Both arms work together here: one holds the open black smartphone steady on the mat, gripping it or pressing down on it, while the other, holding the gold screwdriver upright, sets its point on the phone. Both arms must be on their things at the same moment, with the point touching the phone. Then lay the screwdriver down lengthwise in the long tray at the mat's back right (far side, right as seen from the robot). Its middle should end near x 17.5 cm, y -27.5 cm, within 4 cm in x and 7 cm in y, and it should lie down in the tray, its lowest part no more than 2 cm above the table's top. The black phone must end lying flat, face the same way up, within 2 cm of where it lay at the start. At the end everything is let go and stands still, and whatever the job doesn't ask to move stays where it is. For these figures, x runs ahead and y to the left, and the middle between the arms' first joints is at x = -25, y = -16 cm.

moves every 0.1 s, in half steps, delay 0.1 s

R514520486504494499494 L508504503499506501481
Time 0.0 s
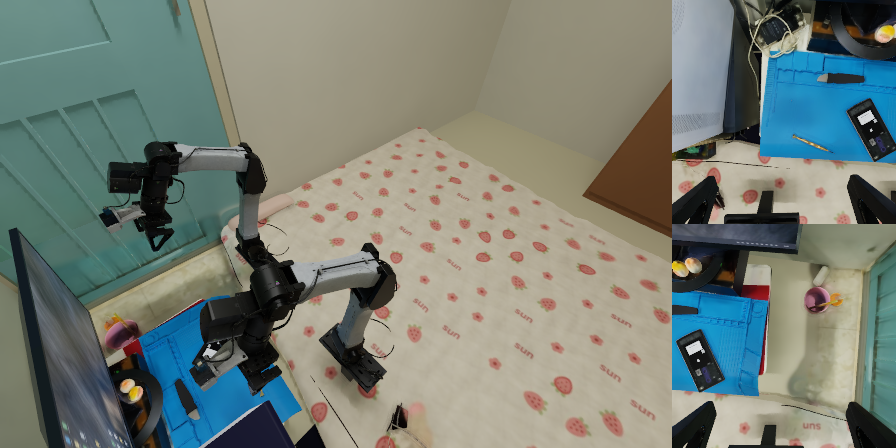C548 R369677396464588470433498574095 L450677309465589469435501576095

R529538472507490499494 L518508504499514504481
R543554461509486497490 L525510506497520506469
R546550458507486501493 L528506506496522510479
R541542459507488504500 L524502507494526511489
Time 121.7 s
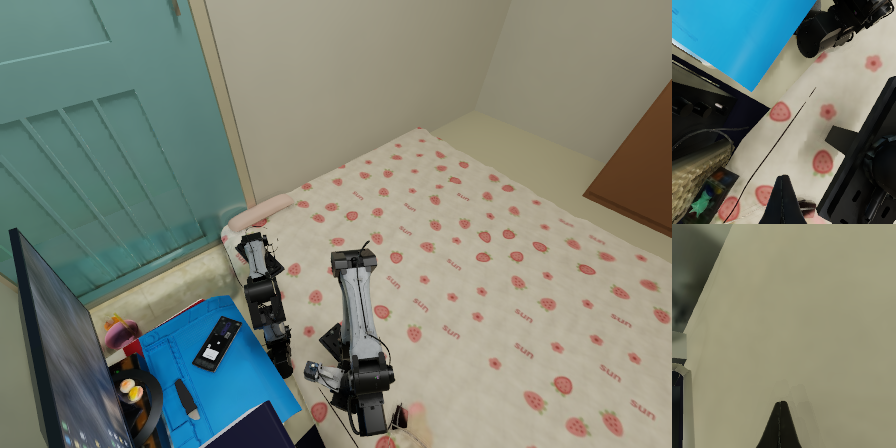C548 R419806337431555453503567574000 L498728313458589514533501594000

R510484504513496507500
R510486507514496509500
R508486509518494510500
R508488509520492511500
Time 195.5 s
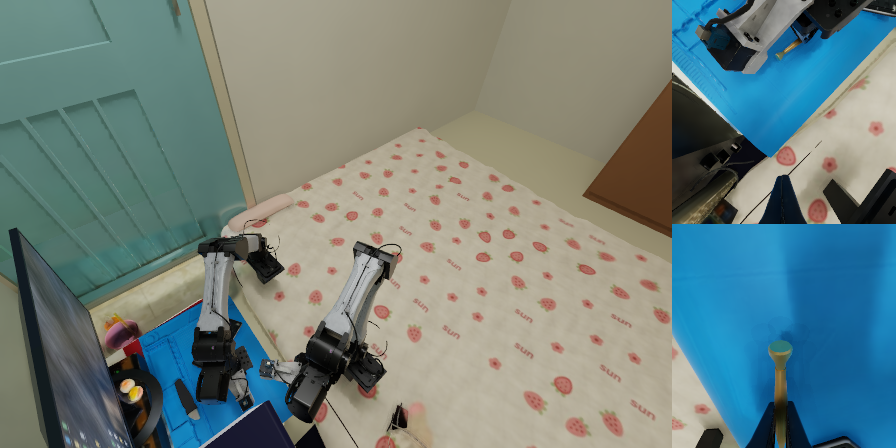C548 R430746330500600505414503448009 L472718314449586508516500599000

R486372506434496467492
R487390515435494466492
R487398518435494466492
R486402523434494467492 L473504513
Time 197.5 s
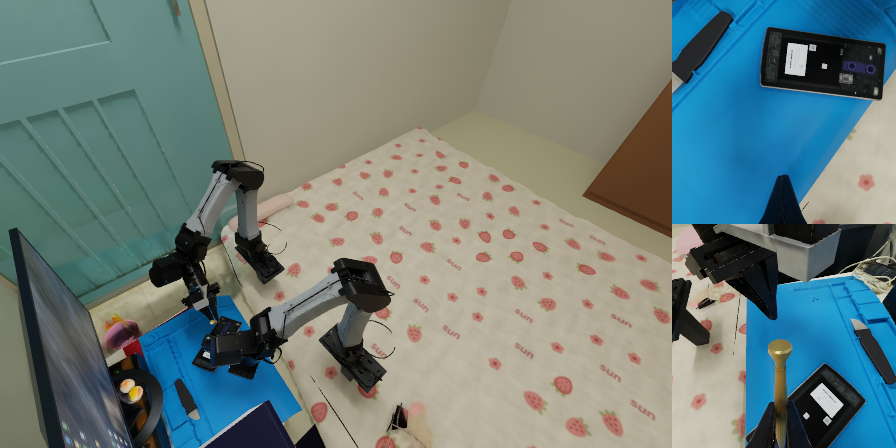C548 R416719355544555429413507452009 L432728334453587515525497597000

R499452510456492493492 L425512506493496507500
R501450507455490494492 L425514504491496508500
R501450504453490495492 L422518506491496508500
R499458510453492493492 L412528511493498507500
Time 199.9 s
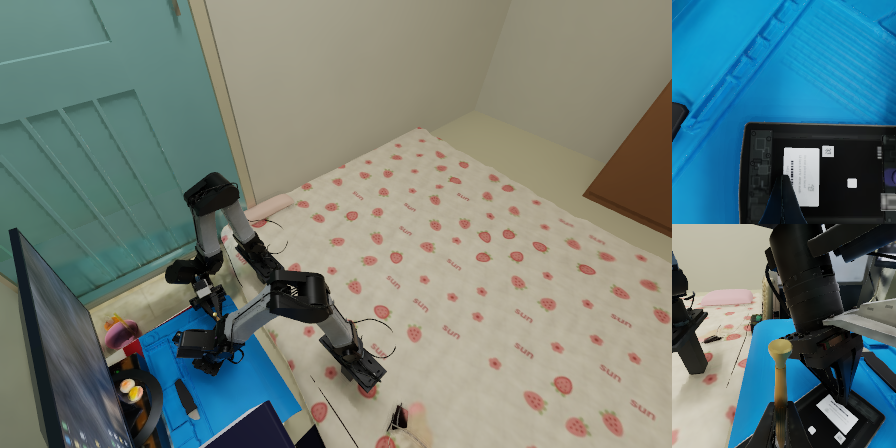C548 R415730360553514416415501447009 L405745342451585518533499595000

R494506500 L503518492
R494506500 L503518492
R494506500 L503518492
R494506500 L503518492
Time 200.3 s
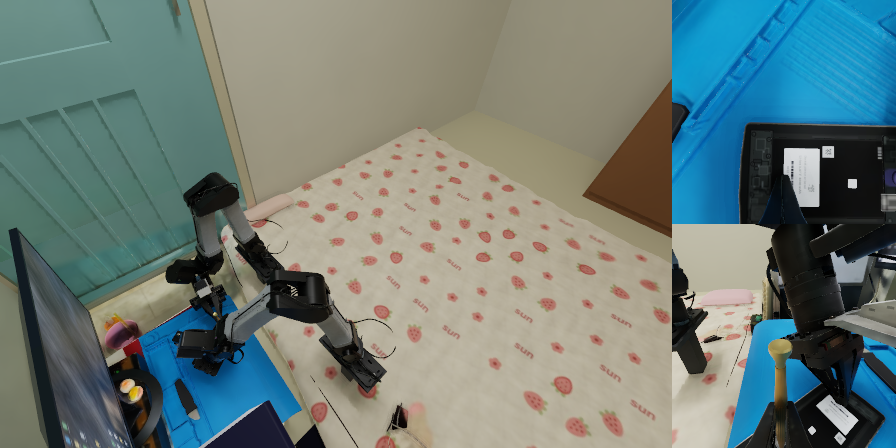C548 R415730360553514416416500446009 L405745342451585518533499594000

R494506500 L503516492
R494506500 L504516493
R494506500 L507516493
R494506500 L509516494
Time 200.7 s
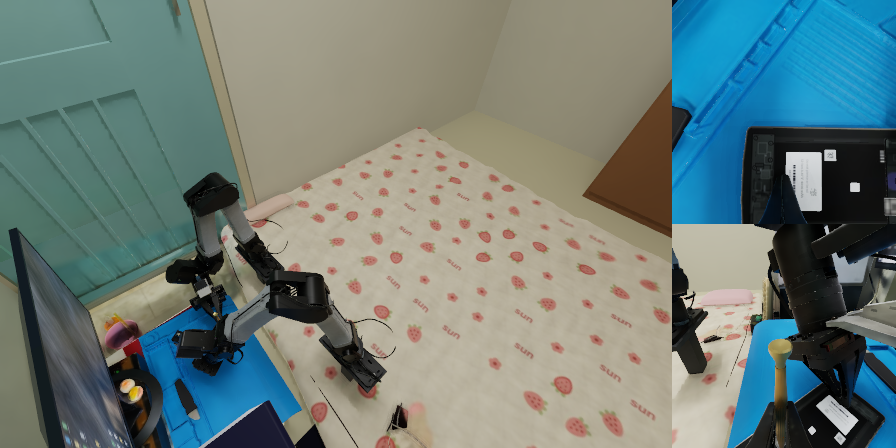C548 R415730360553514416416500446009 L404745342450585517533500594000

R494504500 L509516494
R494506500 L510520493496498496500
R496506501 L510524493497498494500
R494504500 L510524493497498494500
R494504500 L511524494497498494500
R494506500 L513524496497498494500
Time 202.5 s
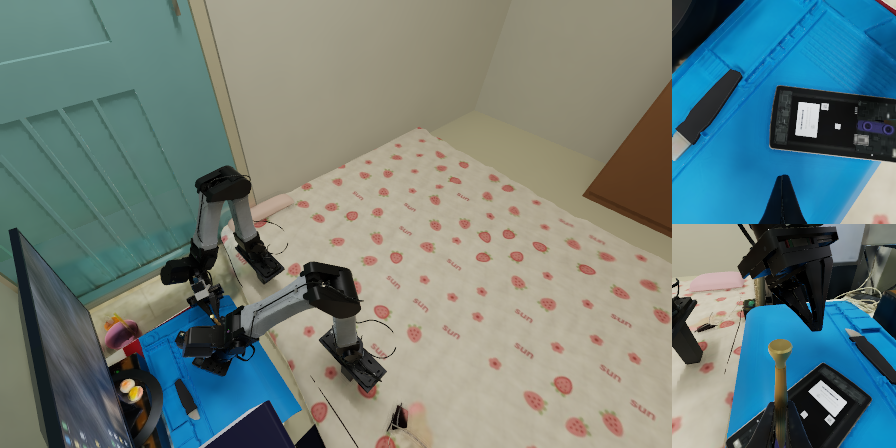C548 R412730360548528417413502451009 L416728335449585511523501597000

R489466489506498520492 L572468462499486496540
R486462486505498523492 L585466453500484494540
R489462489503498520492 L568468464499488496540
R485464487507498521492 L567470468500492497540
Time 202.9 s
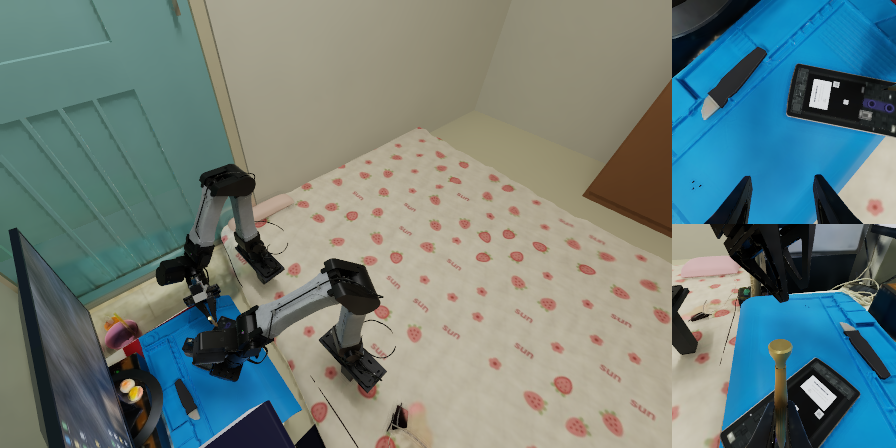C548 R411728359545537419412500452009 L425722328448585507515501599055

R482464484511498523492 L574476469500494497530
R476458479513498527492 L588472461501492496514
R480462483507498524492 L570474474500496497506
R473464481513500527492 L568476478501498499500
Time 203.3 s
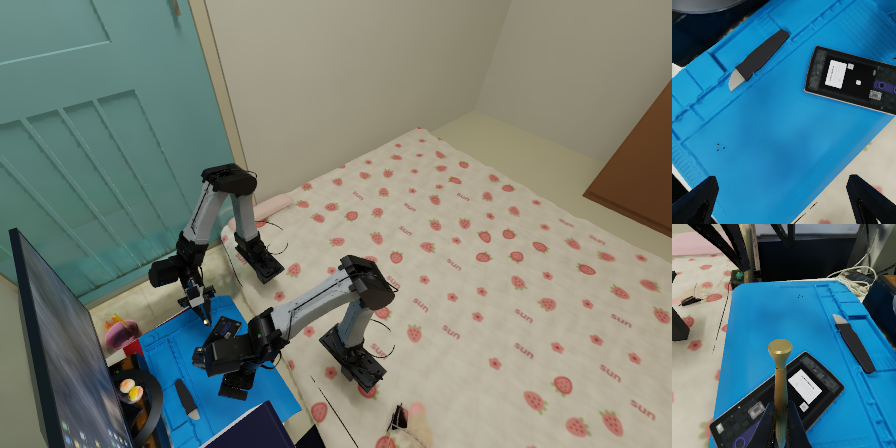C548 R407727357541548422413496452009 L434717322448585503509502600094

R463464477520500534492 L571480478503498497500
R451460464524500541492 L560484483
R442468461528502543492 L538488499
R442488467534504540492 L520496511
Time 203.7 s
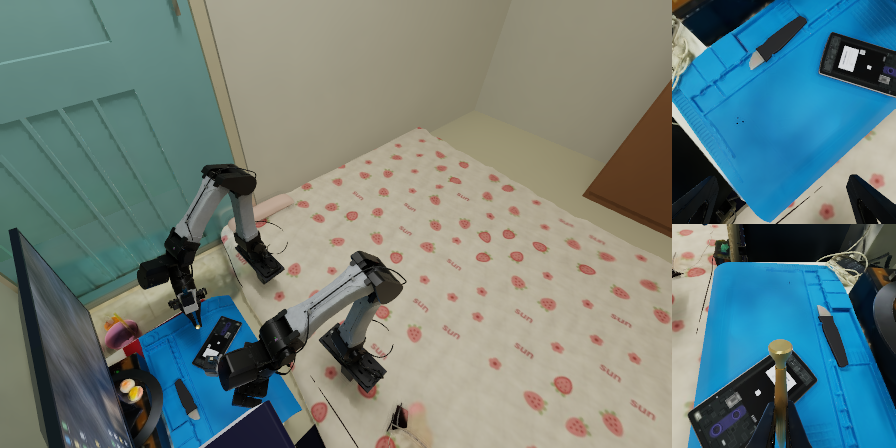C548 R401724353531562428414488451009 L442714316448586501505502600094

R439494470536506540492 L513500510
R437494470536506540492 L510498510
R435492468535506541492 L508498509
R435494468534504543492 L508498509
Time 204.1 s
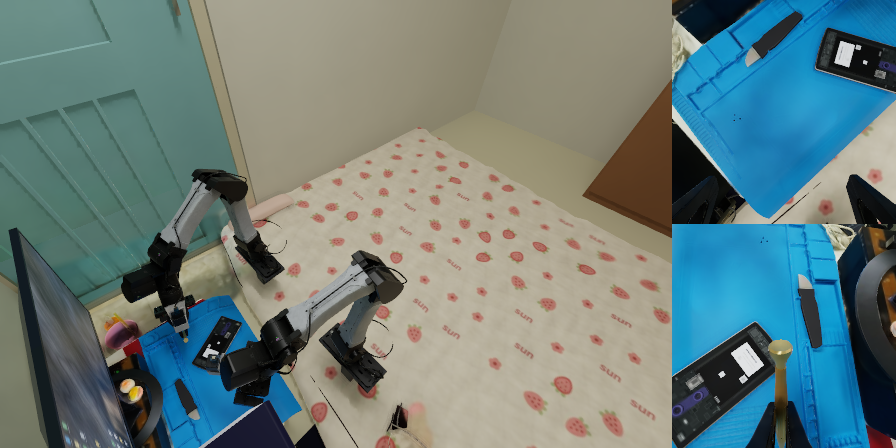C548 R392726347517580443415482450009 L443714317449586502507501600094

R437498470535504544492 L508498509
R438500471535504544492 L508498509
R439502473535506544492 L508496506
R444504477534506543492 L506496503
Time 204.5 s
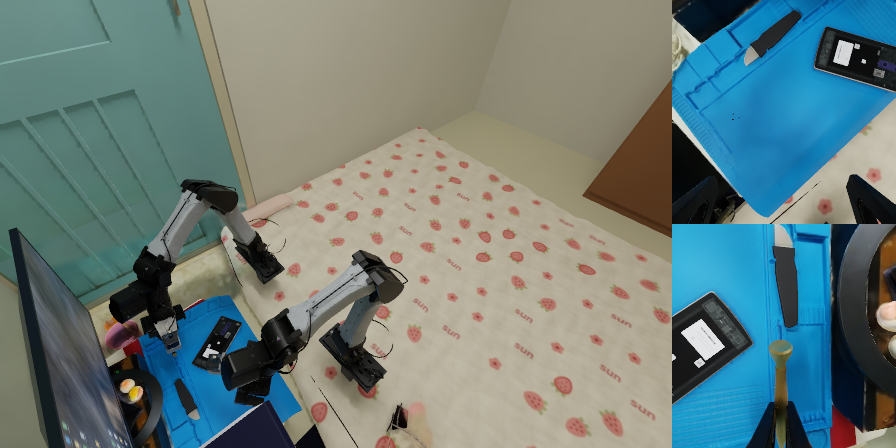C548 R383730342498592460419476447009 L444714318449586503507501600094

R445506478534506543492
R451508481532506544492
R455510483532506544492
R465526487522506534492
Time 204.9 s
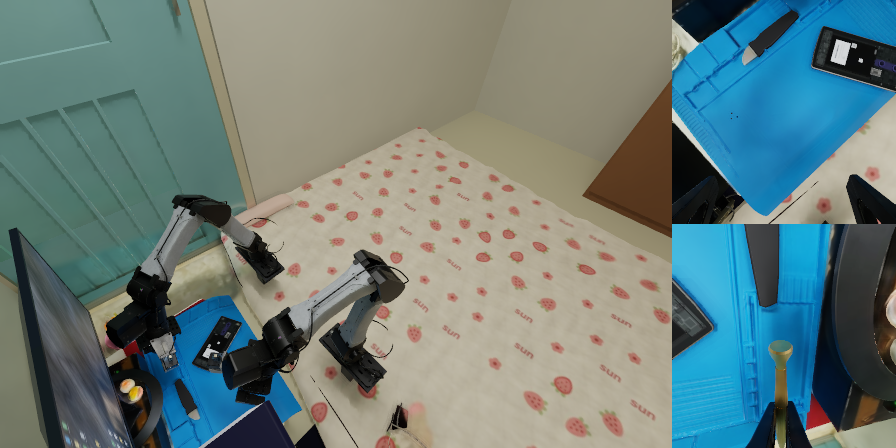C548 R376735340479596479424471442009 L444714318449586503508501600094

R472534488513506524492
R477524491501506516492
R483522489496504510492
R489520486493502507492
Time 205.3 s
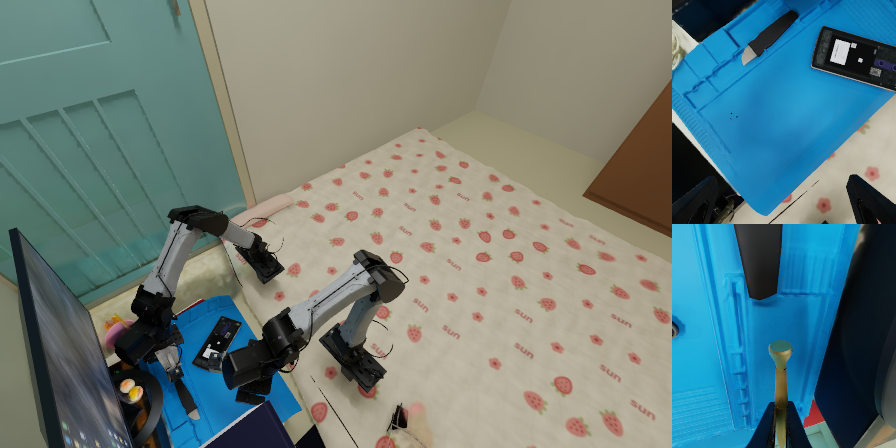C548 R374743340469595490427470439009 L444714318449586503508501600094

R492512483491502506492
R494512483491502503492
R492510483491502503492
R494504483491500503492
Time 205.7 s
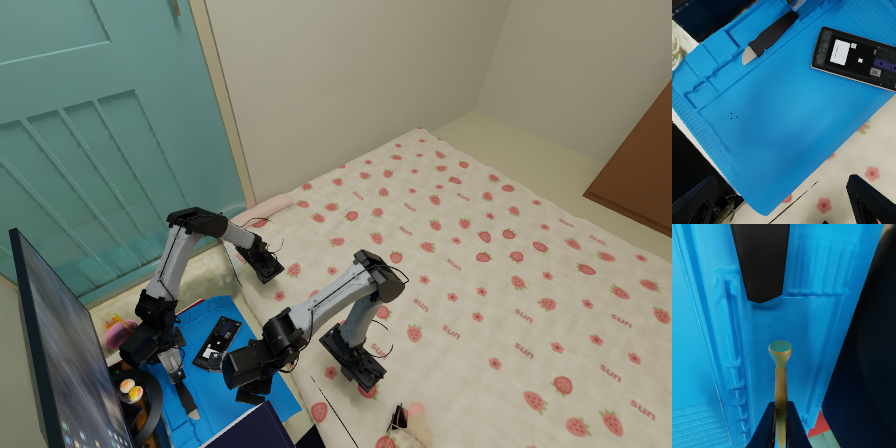C548 R373747340468594490427469440009 L444713318449586503508501600094

R496506484493500501492
R497506486493500501492
R496506484493500501492
R497508486493500501492
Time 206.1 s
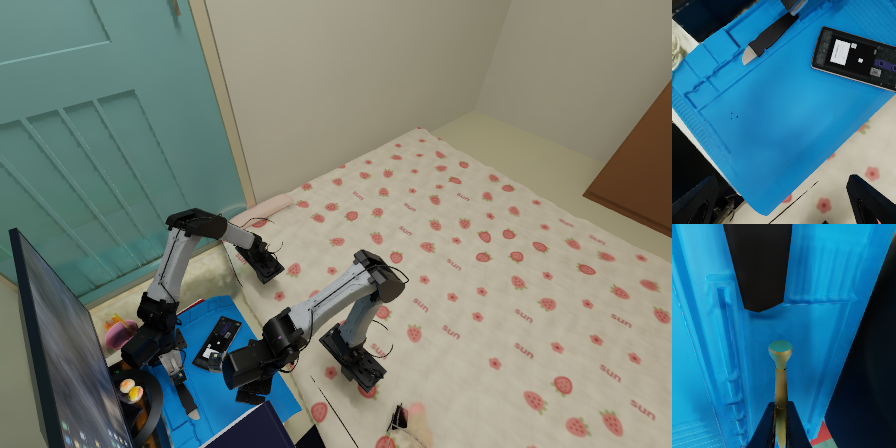C548 R373750340467594490427468440009 L444713318449586503508501600094

R497508486493500501492
R497508486493500501492
R499506487494500500492
R499506487494500500492
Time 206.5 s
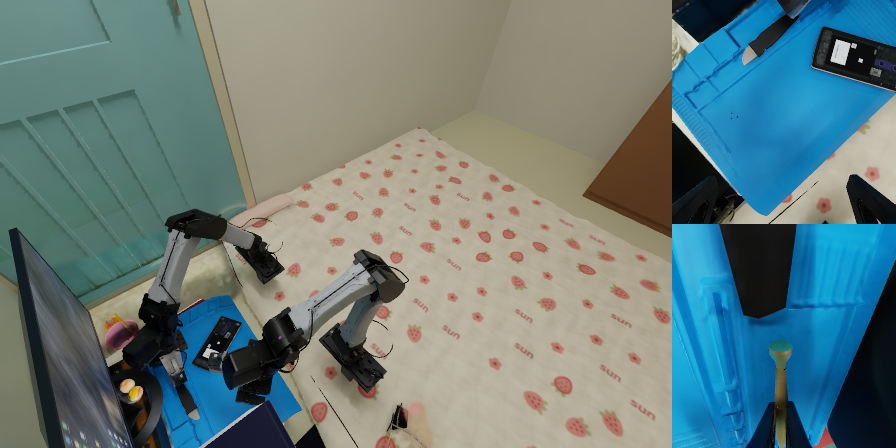C548 R373751339467594490427467440009 L444713318449586503508501600094

R500506489
R500506489
R500506489
R500506489
R501506490
R501506490
R501506490496500499516
R501506490496500499516
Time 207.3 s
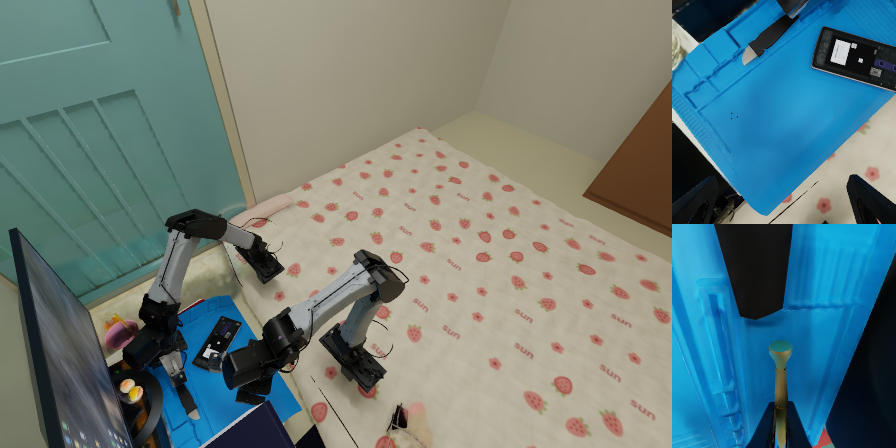C548 R372751339466593489427467440010 L444713318449586503508501600094

R501506490496500499513
R507510496497500494500
R510512499499500493500
R510512499499500493500
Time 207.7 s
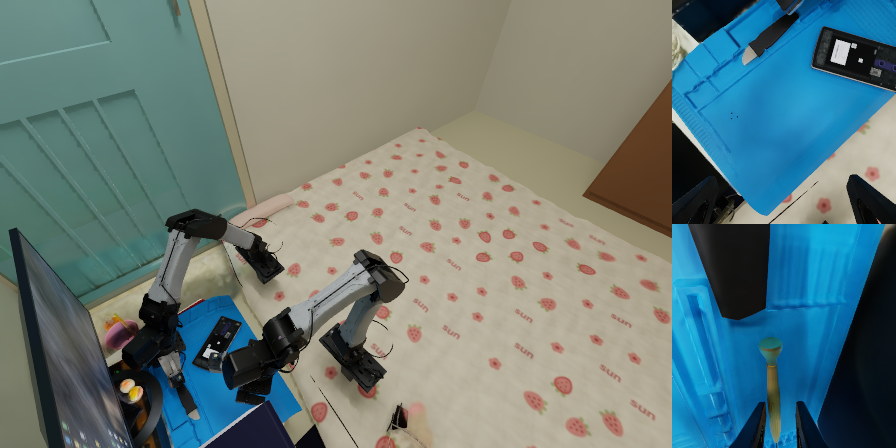C548 R371750338464592488428464441023 L444713318449586503508501600094

R511498500499500493500
R513486502499500493500
R514458509499500493500
R517432511497500494500
R522398526497500494540
R521366527492500497540
R525348540492498497540
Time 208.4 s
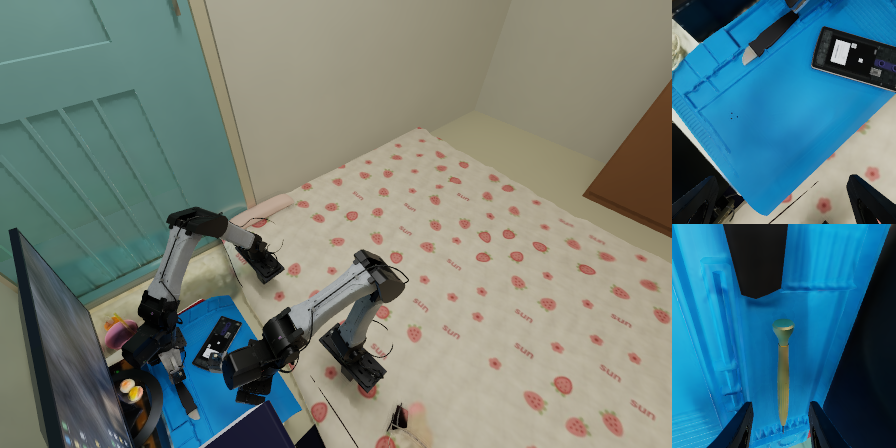C548 R372746341465593491427466440052 L444713318449586503508501600094

R526354550492498497532
R525364557492498497523
R524370564492498497507
R517404545493498496500
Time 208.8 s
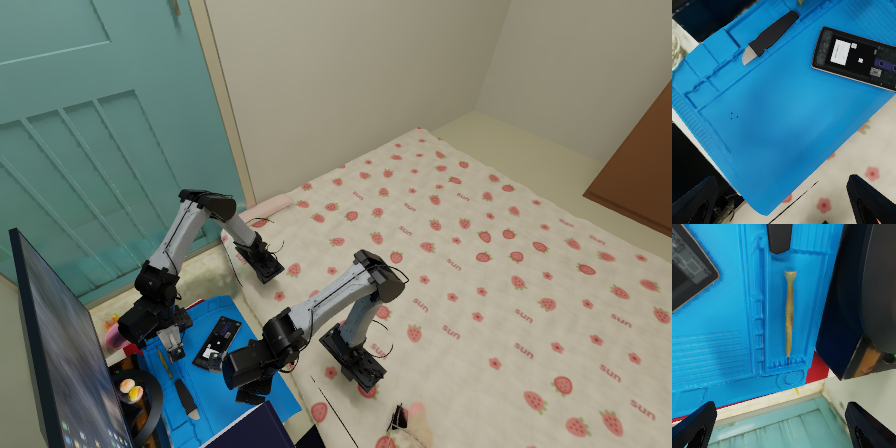C548 R376728350465593491427467440093 L444713318449586503508501600094

R511434526492498497500
R508460506492498497500
R506468497492498497500
R504468493490498499500
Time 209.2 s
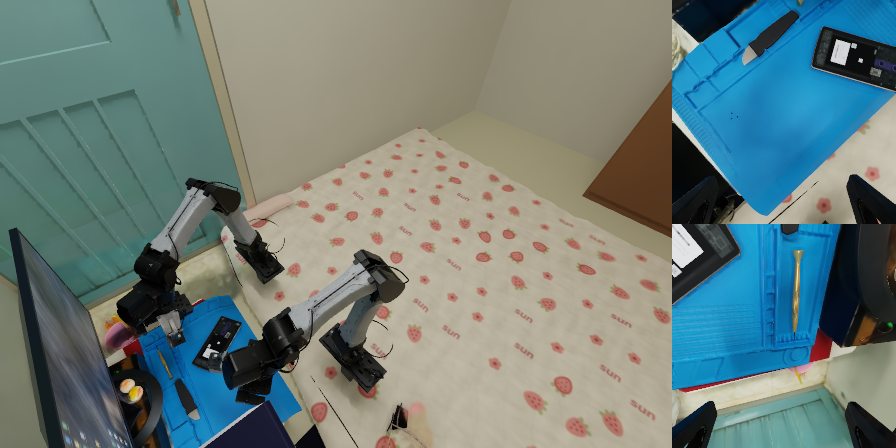C548 R377722355466594492427468440093 L444713318449586503508501600094

R503466492490498499500
R501466490489498500500
R501466490487498498500
R502466487487498498500
R503466489487498498500
R501466490489498500500
R500466489489498500500
R500466489489498500500
R500466489487498501500
R500466489487498501500
R500466489489498500500
R501466490489498500500
R501466490489498500500
R500466489489498500500
R500466489489498500500
R500466489489498500500
R500464489487498501500
R500466489487498501500
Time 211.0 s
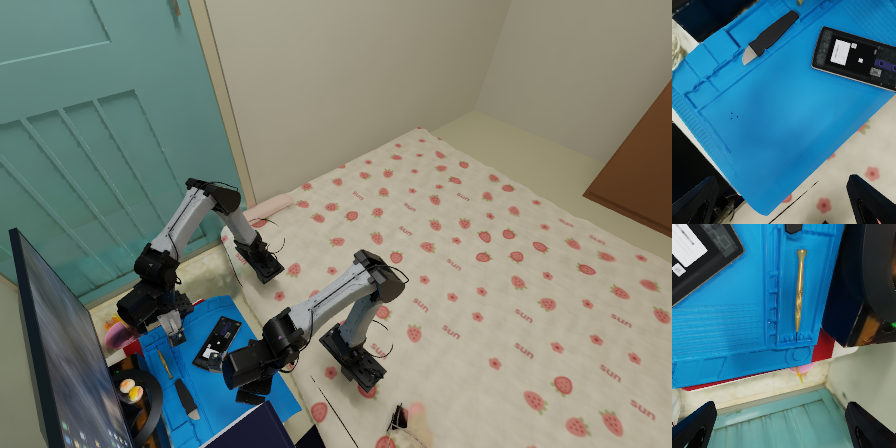C548 R377722356466594492426469440093 L444713318449586503508501600094

R500468489489498500500
R501468490489498500500
R500468492489498500500
R500470492489498500500
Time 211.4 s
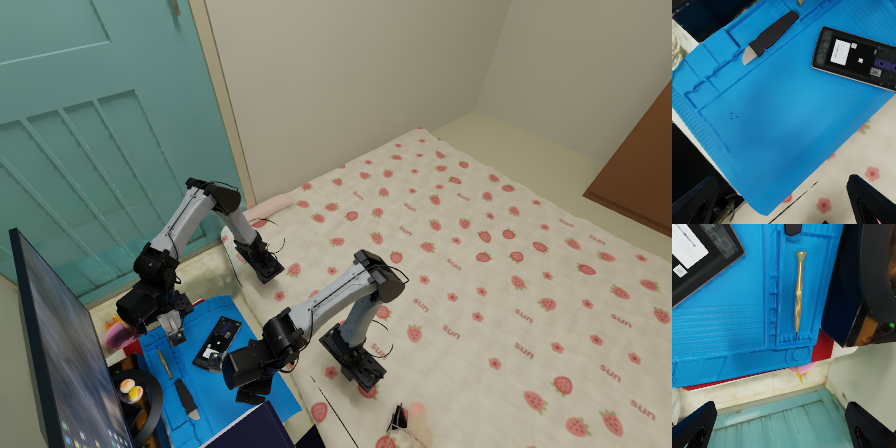C548 R377721355467594492426469440093 L444713318449586503508501600094

R500470492489498500500
R500470492490498501500
R500470492490498501500
R500470492490498501500
R500470492490498501500
R500470492490498501500
R499470493490500501500
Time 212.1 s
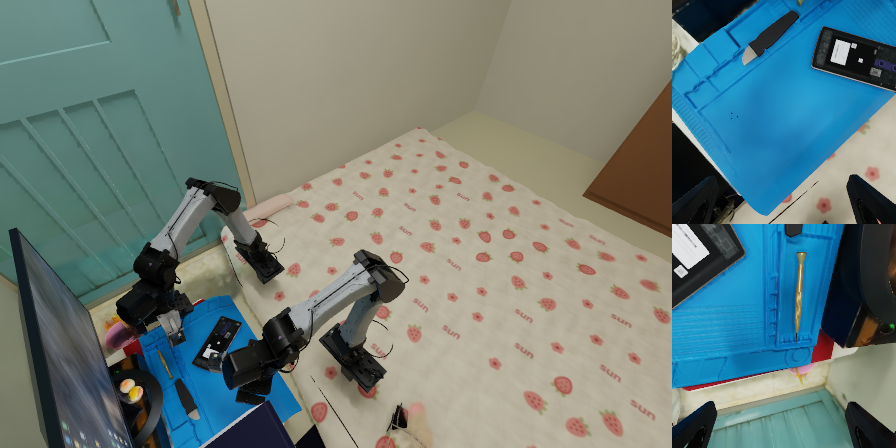C548 R377721355467594492427469440093 L444713318449586503508501600094

R500472494490500501500
R500480497493500501500
R501488499
R501492499
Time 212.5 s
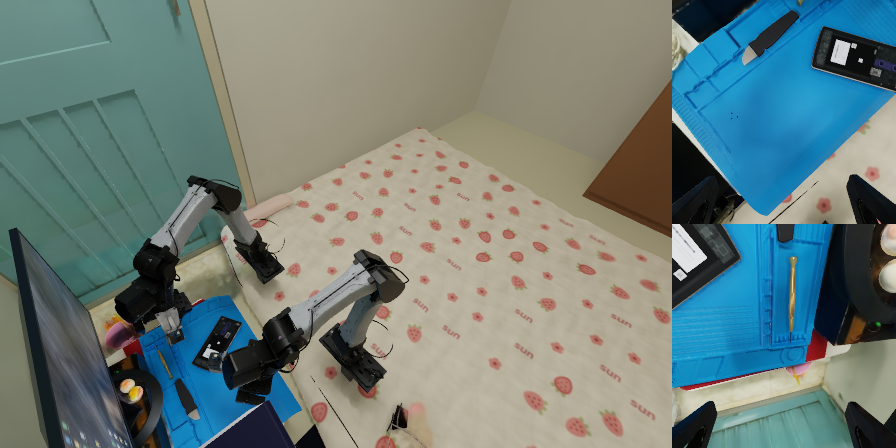C548 R377719354466593489427467440094 L444713318449586503508501600094

R501492499
R501492499
R501492499
R501492499
R499492499
R499496499
hold
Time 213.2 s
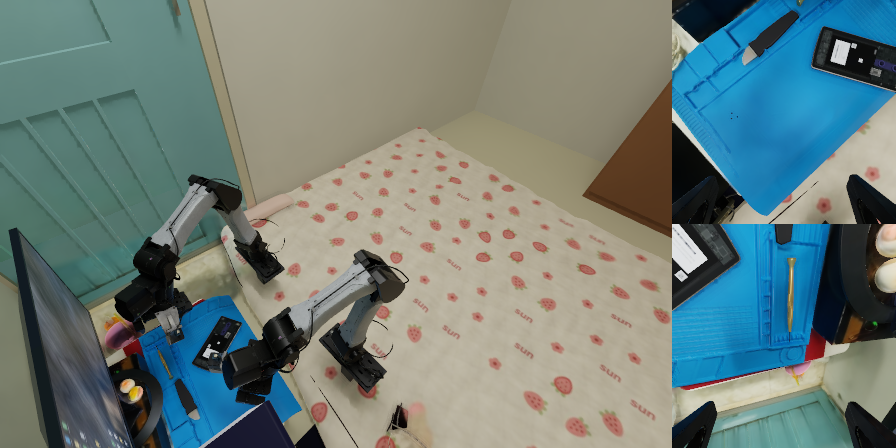C548 R378718354466593488427466441094 L444713318449586503508501600094

hold
hold
hold
hold
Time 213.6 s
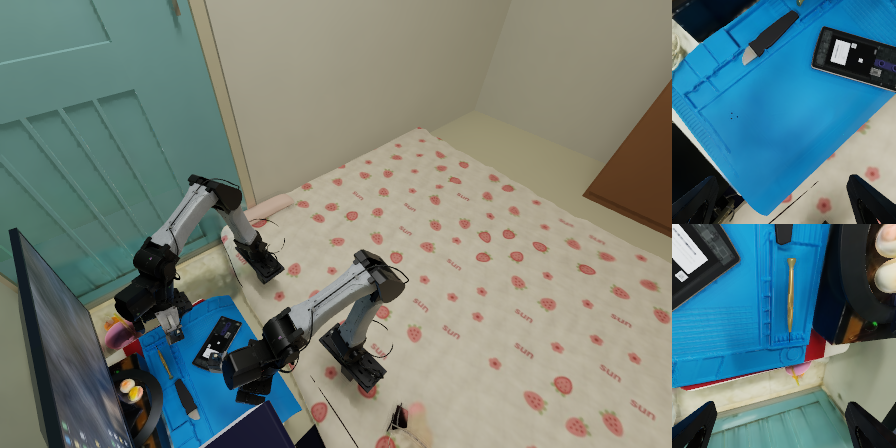C548 R378718354466593488427466441094 L444713318449586503508501600094

done
